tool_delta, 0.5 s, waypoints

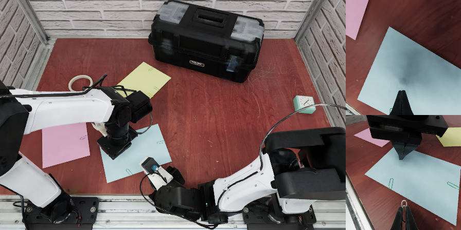R -64 663 207, -65 49 59, 66 -2 75, 7. L -169 676 293, -17 99 -3, 65 13 75, 0. Camera 707, 0 85 53, 100 0 0

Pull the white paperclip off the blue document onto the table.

R504499500500502502493 L502499496499500500500
